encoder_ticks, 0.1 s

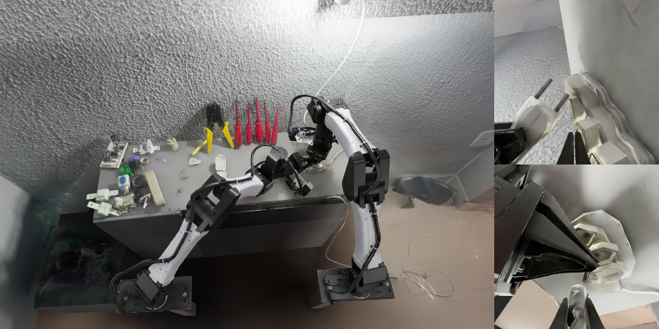R joints 9 134 122 -85 0 -47, 417 -237 82, -13 0 -99, 83 -54 -10, 14. L joints -46 150 103 29 21 107, 433 -219 43, 37 -88 -30, 6 34 -94, 0. Camera -113 31 996, 50 -2 -87, -5 -100 -1
2156,3572,3432,1076,2043,1508,14,1526,3758,3221,2373,2288,3266,0

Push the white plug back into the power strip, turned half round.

2144,3567,3486,1036,2044,1496,0,1533,3761,3214,2361,2295,3271,0
